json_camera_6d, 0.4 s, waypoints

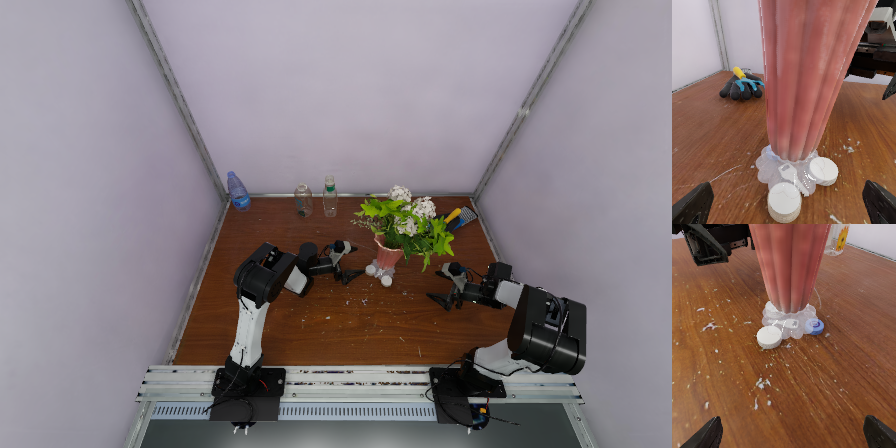R 326 198 875, -77 -9 63, 52 -65 55, 89. L 74 125 915, 97 -13 20, 23 73 -64, 90. Camera 891, 0 -63 -78
{"right": {"position": [0.326, 0.198, 0.875], "rotation": [-0.365, -0.752, -0.549, 0.523, -0.653, 0.548], "gripper": 0.089}, "left": {"position": [0.074, 0.125, 0.915], "rotation": [0.067, -0.666, -0.743, 0.228, 0.735, -0.639], "gripper": 0.090}}

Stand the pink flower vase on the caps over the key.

{"right": {"position": [0.326, 0.198, 0.875], "rotation": [-0.365, -0.752, -0.549, 0.523, -0.653, 0.547], "gripper": 0.090}, "left": {"position": [0.066, 0.127, 0.911], "rotation": [0.077, -0.652, -0.755, 0.202, 0.751, -0.628], "gripper": 0.091}}
